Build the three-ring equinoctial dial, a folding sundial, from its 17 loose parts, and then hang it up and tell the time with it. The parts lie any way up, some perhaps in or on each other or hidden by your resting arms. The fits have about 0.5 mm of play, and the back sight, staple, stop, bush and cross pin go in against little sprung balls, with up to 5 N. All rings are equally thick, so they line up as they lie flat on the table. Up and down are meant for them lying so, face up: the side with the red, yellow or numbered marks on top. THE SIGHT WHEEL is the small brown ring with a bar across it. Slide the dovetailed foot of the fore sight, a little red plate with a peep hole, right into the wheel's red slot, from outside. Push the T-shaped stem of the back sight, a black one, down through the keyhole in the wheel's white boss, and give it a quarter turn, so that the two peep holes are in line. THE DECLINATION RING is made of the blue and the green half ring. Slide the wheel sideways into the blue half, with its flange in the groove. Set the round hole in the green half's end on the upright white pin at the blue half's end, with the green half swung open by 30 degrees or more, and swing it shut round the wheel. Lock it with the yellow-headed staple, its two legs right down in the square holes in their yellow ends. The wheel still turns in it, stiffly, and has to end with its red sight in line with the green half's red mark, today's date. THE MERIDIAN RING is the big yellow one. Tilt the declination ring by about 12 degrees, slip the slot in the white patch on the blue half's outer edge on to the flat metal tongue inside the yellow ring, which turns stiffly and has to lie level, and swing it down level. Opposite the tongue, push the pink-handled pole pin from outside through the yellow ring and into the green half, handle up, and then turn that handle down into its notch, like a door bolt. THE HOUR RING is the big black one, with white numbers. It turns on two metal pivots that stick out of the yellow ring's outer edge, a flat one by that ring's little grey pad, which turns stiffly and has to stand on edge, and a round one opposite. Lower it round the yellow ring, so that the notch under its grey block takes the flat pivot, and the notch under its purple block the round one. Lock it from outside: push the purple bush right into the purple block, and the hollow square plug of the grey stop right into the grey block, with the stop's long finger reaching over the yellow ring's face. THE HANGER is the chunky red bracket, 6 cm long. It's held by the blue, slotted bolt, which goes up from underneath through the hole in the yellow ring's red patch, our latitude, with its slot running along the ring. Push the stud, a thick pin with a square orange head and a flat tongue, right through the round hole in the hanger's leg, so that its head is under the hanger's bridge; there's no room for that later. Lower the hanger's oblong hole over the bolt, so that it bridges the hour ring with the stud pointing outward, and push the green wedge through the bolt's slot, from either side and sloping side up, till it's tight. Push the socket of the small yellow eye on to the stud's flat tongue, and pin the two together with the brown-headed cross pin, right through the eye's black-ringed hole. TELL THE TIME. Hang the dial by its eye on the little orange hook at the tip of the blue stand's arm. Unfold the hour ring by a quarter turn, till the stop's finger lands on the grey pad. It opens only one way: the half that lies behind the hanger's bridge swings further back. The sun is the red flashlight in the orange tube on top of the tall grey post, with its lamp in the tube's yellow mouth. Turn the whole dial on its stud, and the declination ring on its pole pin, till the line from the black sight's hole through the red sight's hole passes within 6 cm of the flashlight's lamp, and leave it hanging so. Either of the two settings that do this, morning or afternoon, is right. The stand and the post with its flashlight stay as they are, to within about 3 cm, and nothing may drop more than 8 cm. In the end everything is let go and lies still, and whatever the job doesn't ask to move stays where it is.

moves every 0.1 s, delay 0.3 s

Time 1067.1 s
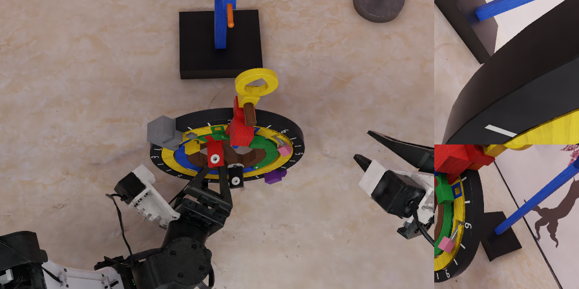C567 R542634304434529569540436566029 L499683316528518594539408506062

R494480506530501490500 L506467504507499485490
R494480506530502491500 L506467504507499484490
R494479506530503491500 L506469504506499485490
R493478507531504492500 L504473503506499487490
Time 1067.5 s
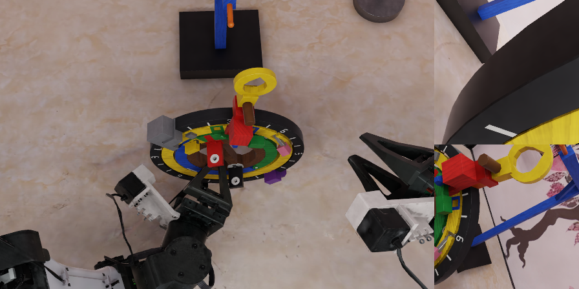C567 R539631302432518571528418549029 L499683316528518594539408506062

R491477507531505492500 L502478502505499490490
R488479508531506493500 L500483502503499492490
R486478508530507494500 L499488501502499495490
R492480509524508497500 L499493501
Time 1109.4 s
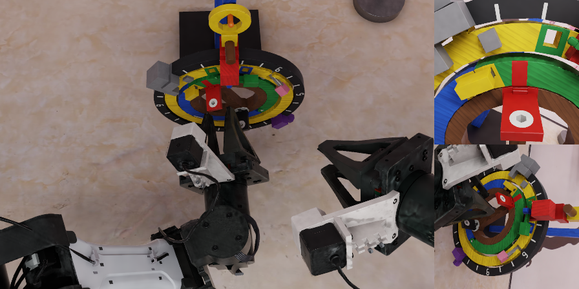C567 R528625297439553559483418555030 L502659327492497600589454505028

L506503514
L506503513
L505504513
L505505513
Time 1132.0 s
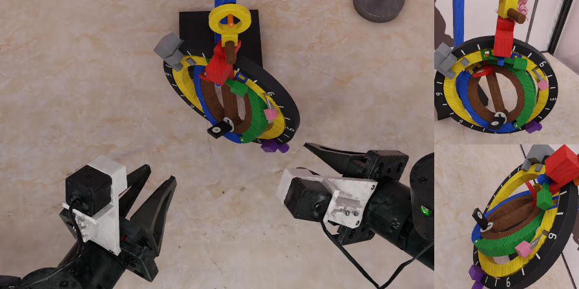C567 R526640303438546564531439573030 L485635294551516585586486451028

R494512509489511524500 L495503497502500508500
R494509510489511526500 L495503501502498506500
R494507511489511527500 L496503502501499505500
R494507511489511527500 L497504501501499504500
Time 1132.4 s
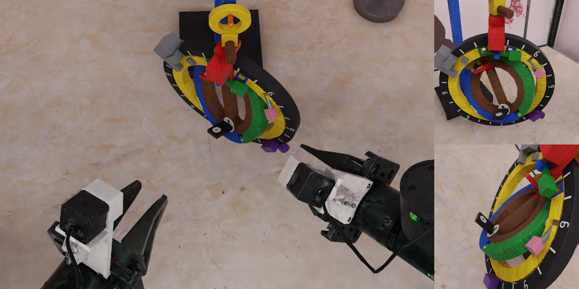C567 R525645305437542565546453575030 L483635291551516584586496449028

R493506510489511527500 L498504501501499504500
R492507511489510527500 L499503501
R493507511489510527500 L499502501
R493508511488509527500
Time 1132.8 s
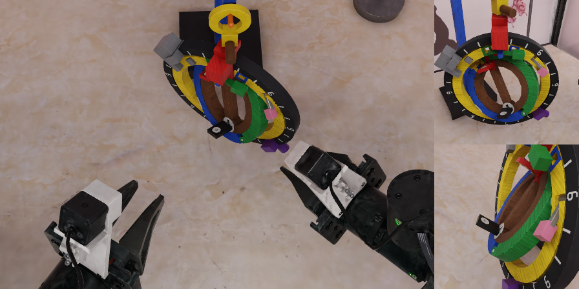C567 R524652307436537568563474573030 L482635291550517585586498449028

R494507511489509526500
R496500508493507521500
R497498507495506518500
R498497506497505516500
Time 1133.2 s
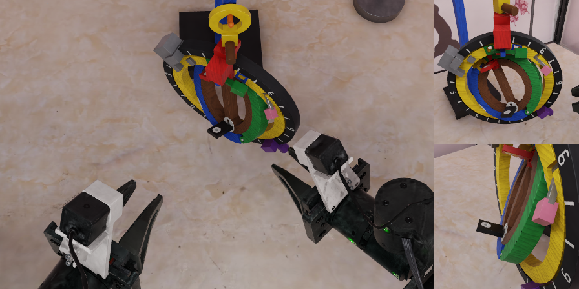C567 R522659309435532569572499569030 L482635291549517585587500450028

R498501506497504513500
R499504505496504511500
R500501504498503509500
R500500504498503508500
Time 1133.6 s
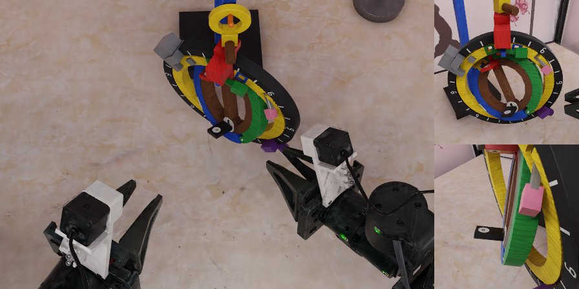C567 R520661311434527570575515565030 L482635291549517585587501450028

R500502504498503507500
R500505503497503506500
R501504502498502505500
R501501502500502504500
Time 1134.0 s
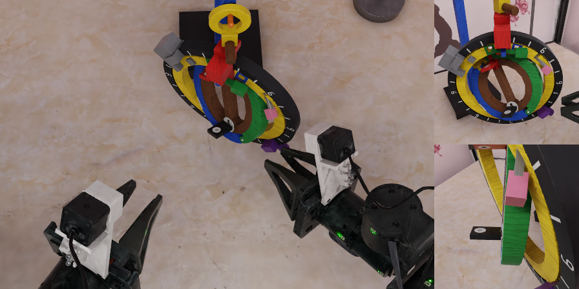C567 R520663312434526571575522562030 L482635291549517585587501450028

R501498501501501503500
R501498501
hold
hold
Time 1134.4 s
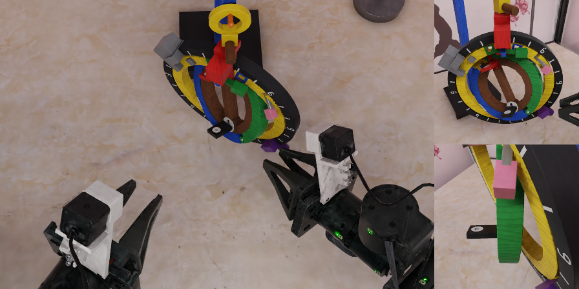C567 R520665313434525571575527560030 L482635291549517585587501450028

hold
hold
hold
hold
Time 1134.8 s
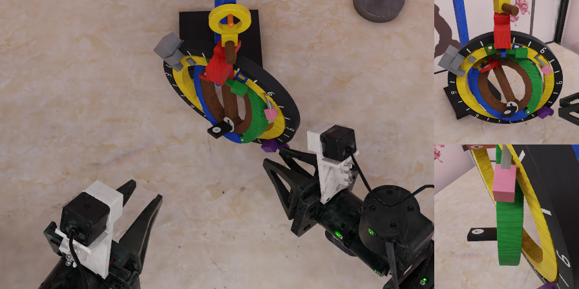C567 R520664313434524571575528560030 L482635291549517585587501450028

hold
hold
R495501506500501501500
R489502511501500502500
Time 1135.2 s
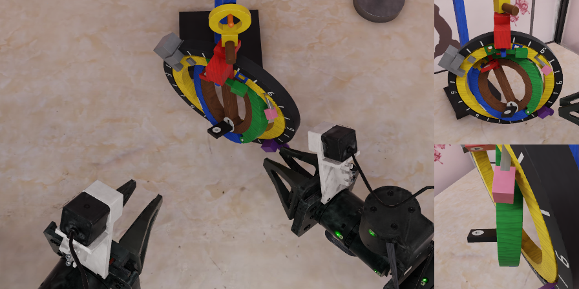C567 R520664313434523571575528560030 L482635291549517585587501450028

R486503514
R485500513
R489490509503500503500
R489483509504500504500
R489484510504500504500
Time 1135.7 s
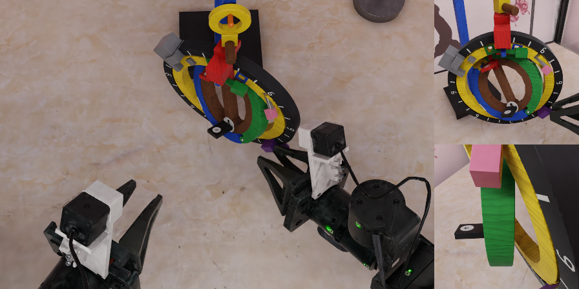C567 R518669315435527571576528559030 L482635291549517585587501450028

R490488509503500503500
R490491508502499502500
R490490508502499502500
R491489507503499502500
